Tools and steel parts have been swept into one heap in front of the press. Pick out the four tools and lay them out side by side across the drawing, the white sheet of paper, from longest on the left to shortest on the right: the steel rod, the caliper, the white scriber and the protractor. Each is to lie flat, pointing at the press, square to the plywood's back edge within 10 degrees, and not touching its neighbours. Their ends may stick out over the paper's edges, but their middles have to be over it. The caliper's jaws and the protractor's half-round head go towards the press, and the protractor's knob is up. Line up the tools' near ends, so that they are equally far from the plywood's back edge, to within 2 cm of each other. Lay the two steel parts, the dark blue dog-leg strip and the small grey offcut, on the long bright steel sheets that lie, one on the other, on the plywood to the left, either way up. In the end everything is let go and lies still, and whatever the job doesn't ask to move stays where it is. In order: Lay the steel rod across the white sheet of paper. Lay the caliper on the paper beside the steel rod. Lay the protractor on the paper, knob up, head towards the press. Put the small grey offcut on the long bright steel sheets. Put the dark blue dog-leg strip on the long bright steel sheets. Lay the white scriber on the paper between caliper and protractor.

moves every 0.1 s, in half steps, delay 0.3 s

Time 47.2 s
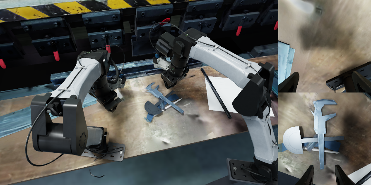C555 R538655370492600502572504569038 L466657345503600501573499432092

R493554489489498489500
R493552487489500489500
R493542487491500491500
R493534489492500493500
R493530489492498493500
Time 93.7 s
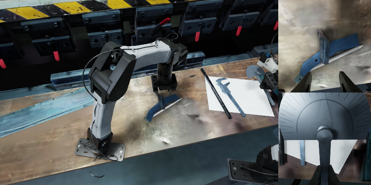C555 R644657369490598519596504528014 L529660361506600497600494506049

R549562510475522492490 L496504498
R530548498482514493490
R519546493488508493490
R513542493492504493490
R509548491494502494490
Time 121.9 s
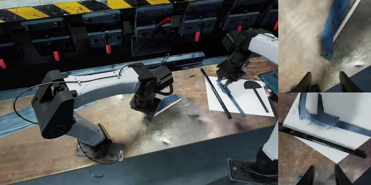C555 R601661372497600502556503417036 L510658336509599514591497458050

L499514508508498503500
L498514506508498505500
L498514506508500505500
L498510506508500505500
L496504506508500505500
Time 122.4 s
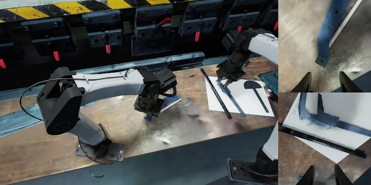C555 R601661372497600502556503417036 L513661337510598515592496460050

L498498506508500503500
L498496506508500503500
L498496506508500503500
L498496506508500503500
L498496506508500503500
L498496506508500503500
L500496504506500502500
L500496502
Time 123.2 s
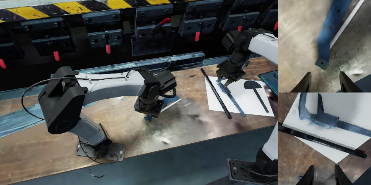C555 R601661372497600502556503417036 L513662337509598515592497460050

L500496502
L500496502
L502496500
hold
L502496500
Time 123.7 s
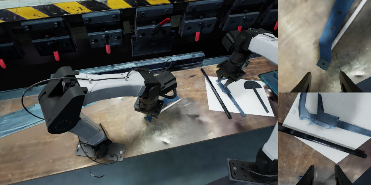C555 R601661372497600502556503417036 L512662338508598517592500460050

L502496500
L502496500
L502496500
L502510502
L504522506
L503544508
L498556506
L492556503
L492546503
L494538504
L494534506
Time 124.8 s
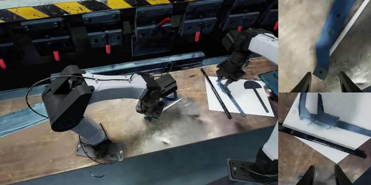C555 R601661372497600502556503417036 L514669339510598519592498460050

L492530505
L492524503
L492522505
L492524505
L490524505
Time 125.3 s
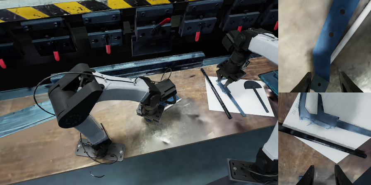C555 R601661372497600502556503417036 L515674339510598518591499460050

L488518503
L488512503
L490508503
L490506503
L490508503
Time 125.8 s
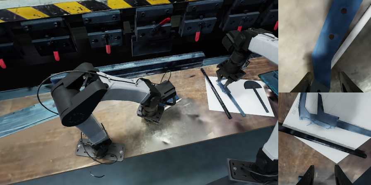C555 R601661372497600502556503417036 L515676339510598519591499459050

L490508503
L490506503
L490508503
L490506503
L490506503
L490506503
L490506503
L490508503
L492506501
L494506500
L494504500
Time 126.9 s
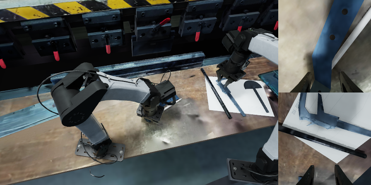C555 R601661372497600502556503417036 L515677340510598519592499460050

L494504500
L496504500
L496504498
L496504498
L496504498
L496504498
L496504498
L496504498
L496504500
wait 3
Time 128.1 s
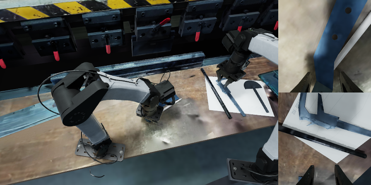C555 R601661372497600502556503417036 L514677340509598518591499460050

hold
L500500498500500500460
L502500498500500500460
L502500498500500500466
L502500498500500500466
L502500498500500500466
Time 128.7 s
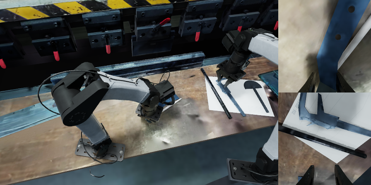C555 R601661372497600502556503417036 L514677340508598518591500460035

L502486498
L502474500
L504440502
L514404507502500494490
L520380530509500487471
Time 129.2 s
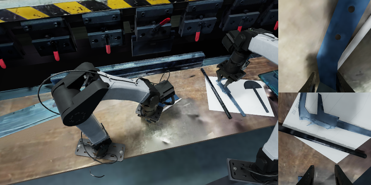C555 R601661372497600502556503417036 L513677339507598517591501460034

L523372548514500479471
L508412559511500481471
L498450556509502485490
L495476548507504488490
L499480538507506490490
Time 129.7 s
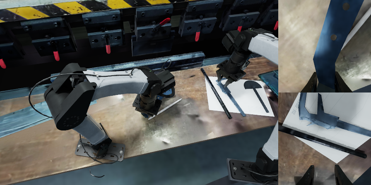C555 R601661372497600502556503417036 L509662342504599515592502461030

L506486531507506490490
L510494525507506490490
L511498521507504492490
L505504514504504494490
L499510510
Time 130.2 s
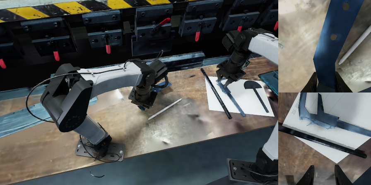C555 R601661372497600502556503417036 L506662348506599516592501461030

L499510512
L501504510
L505498508
L508494507
L508492507
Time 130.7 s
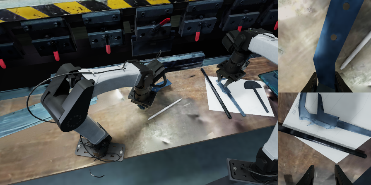C555 R601661372497600502556503417036 L506665350507598517592501460030

L508492507
L508492507
L508492507
L508492507
L508492507
L506492506
L506492504
L504492504
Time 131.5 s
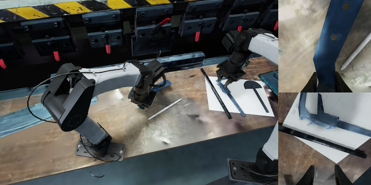C555 R601661372497600502556503417036 L506665350507598517591500459030

L504492504
L504492504
L504492504
L504492504
L504492504
L504492504
L504492504
R482498493500502500495 L498492502502492498490
R465498487500502500495 L492494501502484498490
R439496480 L482496499500474500490
R426494473 L472498494500464500490
R432494473 L467502492498464502490
R432492473502506502500 L461506487498462506490
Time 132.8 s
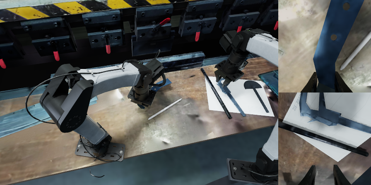C555 R596661371497600502557503418032 L506663350509598518593499463030

R432490473502508502500 L455514485495460508490
R426488471502506502500 L453516485495460510490
R422486470502506502500 L451514484495458510490
R420486474502508502500 L451514484495458510490
R419484478504508502500 L453514485497458510490
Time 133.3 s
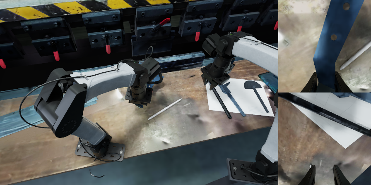C555 R580661365498600502558503419032 L502662350507598519599496484030

R417488482502508502500 L453514485497458510490
R417494478500508502500 L451514484497458510490
R419498480500508502500 L451514486495458510490
R419496478500508502500 L449514484495458510490
R417494478500508502500 L451514484495458510490
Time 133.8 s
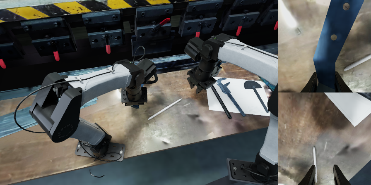C555 R563659359497600503559504419032 L497662349502598519600497507030

R417494478500508502500 L451514482497458510490
R417502478500508502500 L449514482497454510490
R417510478500508502500 L445514482495452512490
R439512484500508500500 L451512484495460512490
R457526489498506500500 L451514482495458512490
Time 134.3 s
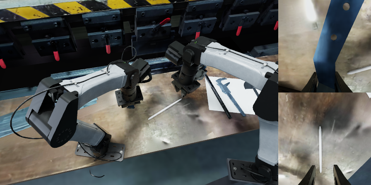C555 R546658354496600504558505419032 L491662348497598518595497531030

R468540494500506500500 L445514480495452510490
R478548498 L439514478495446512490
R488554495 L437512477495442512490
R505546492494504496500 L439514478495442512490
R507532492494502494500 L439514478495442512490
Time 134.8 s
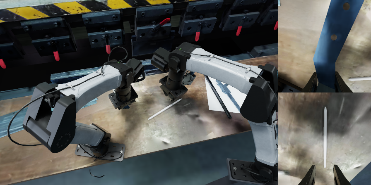C555 R535662352495600505557507418032 L484662347492599514582498557030

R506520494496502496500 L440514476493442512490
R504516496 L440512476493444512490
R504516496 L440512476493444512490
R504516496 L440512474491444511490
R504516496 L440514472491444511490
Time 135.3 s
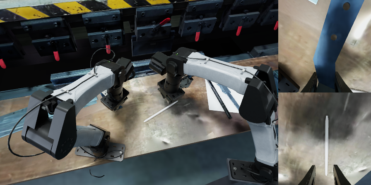C555 R535665351496600504556506418032 L476662346488599510557499582030

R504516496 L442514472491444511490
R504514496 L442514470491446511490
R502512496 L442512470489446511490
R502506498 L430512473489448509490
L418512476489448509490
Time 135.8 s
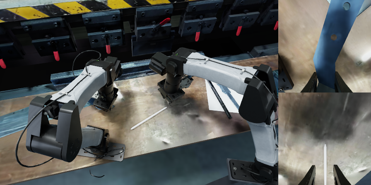C555 R536666351497600504556505417032 L467662345485599503524500597030

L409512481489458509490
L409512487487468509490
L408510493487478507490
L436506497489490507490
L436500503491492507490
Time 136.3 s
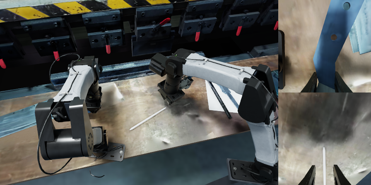C555 R536667351497600503556504417032 L451663344485599495486502599030

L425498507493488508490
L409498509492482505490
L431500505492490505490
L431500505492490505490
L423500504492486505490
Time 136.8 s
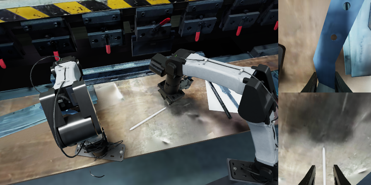C555 R536667351497600503556504417032 L436663346485599492471504596030

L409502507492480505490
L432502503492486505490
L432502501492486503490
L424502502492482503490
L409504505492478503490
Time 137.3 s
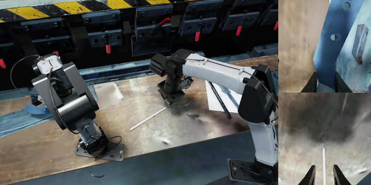C555 R536667351497600503556504417032 L422663348486598490460504591030

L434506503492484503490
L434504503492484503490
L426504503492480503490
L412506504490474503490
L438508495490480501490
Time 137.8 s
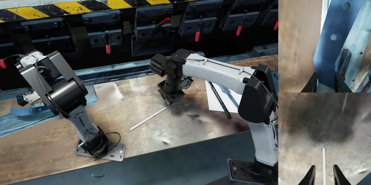C555 R536667351497600503556504417032 L408663351486598488449503586030

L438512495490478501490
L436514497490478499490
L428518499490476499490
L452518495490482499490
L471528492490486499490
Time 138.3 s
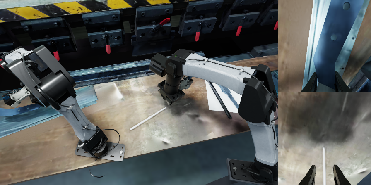C555 R536667351497600503556504417032 L392663354486598487438502578030

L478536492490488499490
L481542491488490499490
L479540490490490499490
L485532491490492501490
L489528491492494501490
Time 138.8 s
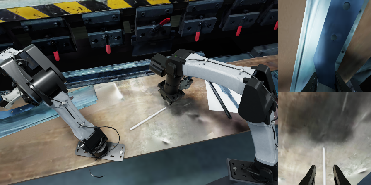C555 R536667351497600503556504417032 L385667355489598485432503573030

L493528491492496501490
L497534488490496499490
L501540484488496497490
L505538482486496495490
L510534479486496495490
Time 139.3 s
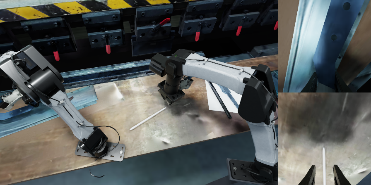C555 R536667351497600503556504417032 L382669356487598486430501572030

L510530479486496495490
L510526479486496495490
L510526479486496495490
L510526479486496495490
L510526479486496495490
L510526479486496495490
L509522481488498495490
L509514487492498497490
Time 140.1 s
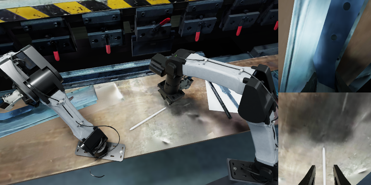C555 R536667351497600503556504417032 L381671356487598486430501571030

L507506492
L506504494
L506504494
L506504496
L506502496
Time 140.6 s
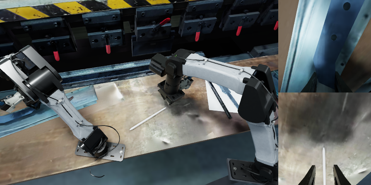C555 R536667351497600503556504417032 L382673355488598482429504570030

L504502496
L504502496
L504502496
L504502498
L504502496
L504502498
L504502498
L504502498
L504502498
R488500493 L504506496
R475500486 L504510494
R452500470 L504514494
R433500463 L502516494
R421500460 L498514494
R421500460 L498512494
R444498476 L496506496
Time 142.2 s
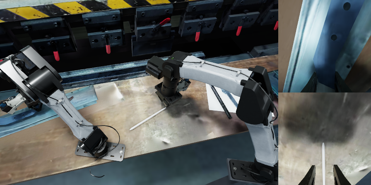C555 R530668346497600503557504418032 L383676353489597480429507570030

R455510481500506500500 L496502500
R459520485 L494500502
R469542492 L494500500
R477556490 L494500502
R490556497 L494500502502502502524
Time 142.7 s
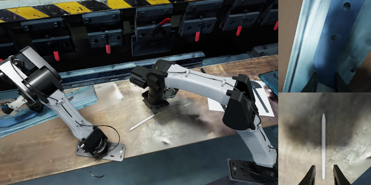C555 R518670340497600503557504418032 L384677352490597480429507570030

R504560496498502496500 L494500502502502502524
R506552496496502494500 L496500500502502500520
R500500500500500500500 L500500500500500500500
R500500500 L500500500
R498496500
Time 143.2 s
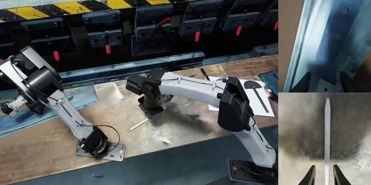C555 R515679339496600504556505417032 L384677352490597479429507570052

R500496500
R500490500
R498488500
R498488500
R498486502
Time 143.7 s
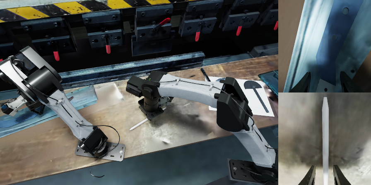C555 R516681338497600503556505417032 L384677352489597479429507570052

R498486502
R498490502 L500482500
R498494502 L500466498
R498500500 L499438490
R500504500 L491414483508500507500
R500502500 L487416489509502511500
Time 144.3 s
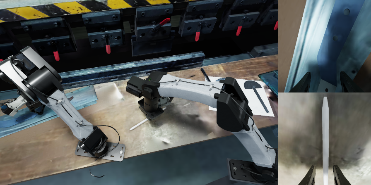C555 R515681338497600503556505417032 L385677351491597477429510569052

R500502498 L485412479513504513500
R500504498 L492416465511506511500
R500506498 L497426464509506509500
R500506498 L500438466508506507500
R500506498 L506450468508508505500
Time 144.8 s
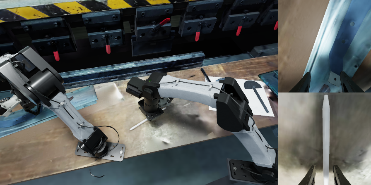C555 R515682338496600504556505417032 L385665344492597477428510568052

R500506500 L508464478506506502500
R500506498 L509474491506506502500
R500506498 L510486501504506500500
R500506498 L510488503504506500500
R500506498498500498468 L510488503504504500500
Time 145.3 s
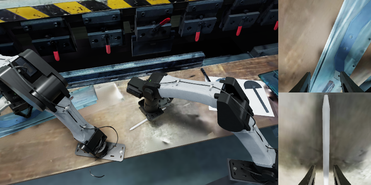C555 R515682338496600504556506417032 L384658338488597479428506569052

R500506498498500498468 L510488503504504500500
R500506500498500498490 L510488503
R500504500498500498493 L510488503504504500500
R500506500500500498493 L510488503
R498506500500500498493 L508488503
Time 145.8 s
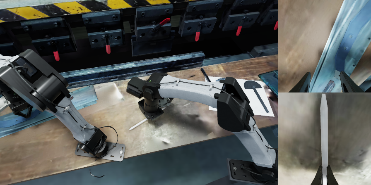C555 R515682338495600504556506417008 L384658338488597479428506569052

R500506500 L508490505
R500506500 L506494504
R500506500 L506496504
R500506500 L506496504
R500504500 L504496504
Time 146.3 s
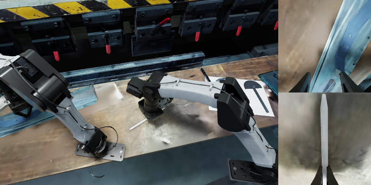C555 R515682338495600504556506417008 L385657338488597480429506570052

R498504502 L504496504
R498496502 L504496502
R498486502 L504496504
R496462502 L504496504
R496438504 L504496504
R489414509504500506493 L504496504
R489402513505500508493 L504496502
R491418513505500508493 L504496502
R500432530505500508493 L504498502
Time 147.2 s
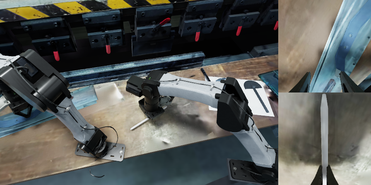C555 R516676338499600502556502417008 L385657338488597480429506570052

R515442543504500506493
R511456539504500506493
R517482547
R519502541
R519508539
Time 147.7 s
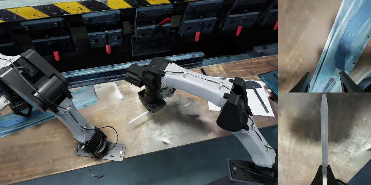C555 R516663341496600504555506417008 L385656338488597481429505570052

R521510536
R520518526
R517520517
R515518513498496498493
R513514513
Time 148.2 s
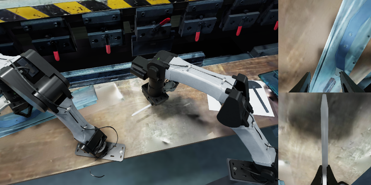C555 R519665347495600505555507417008 L385656338488597481429505570052

R513514515
R515514513
R513508511
R511502509
R509498509
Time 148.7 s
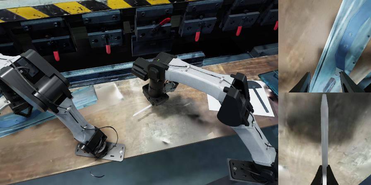C555 R520668348495600504556506417008 L385656338488597481429505570052

R509498509
R509498509
R509498509
R509498509
R509498509
R508498507
R506498504
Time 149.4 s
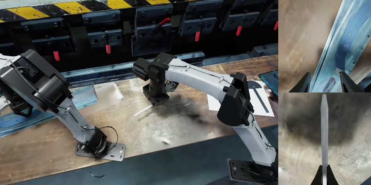C555 R520668348496600504556506417008 L385656338488597481429505570052

R506498504
R506498504
R506498504
R506498504
R506498504
R504498502
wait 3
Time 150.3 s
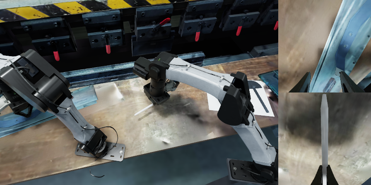C555 R521668349496600504556506417008 L385656338488597481429505570052

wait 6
R518496501500494500493
R538496505500488500493
R561488512500482502493
R573468521504476506493
R571460521505472508493
R571464519508468507493
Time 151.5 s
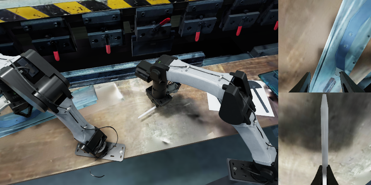C555 R528673349500600500559500419008 L385656338488597481429505570052

R571472517506466506493
R577476518506466504493
R551476514506474504493
R551476514506474504493
R557478516506470504493
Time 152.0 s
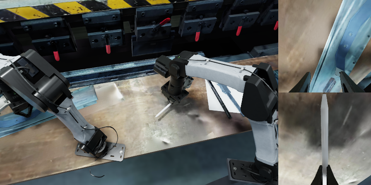C555 R545671353499600500571501429008 L385656338488597481429505570052

R575478517506468504493
R551476518508476507493
R549476516508474505493
R557480516508470505493
R575482517506468504493
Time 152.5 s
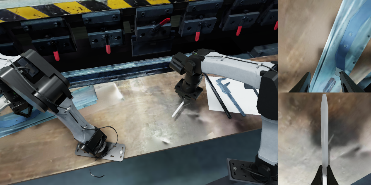C555 R560670356498600499580501440008 L385656338488597481429505570052

R553480518506474504493
R551478518508472505493
R557482516508470503493
R573482517508468503493
R553480518508474503493
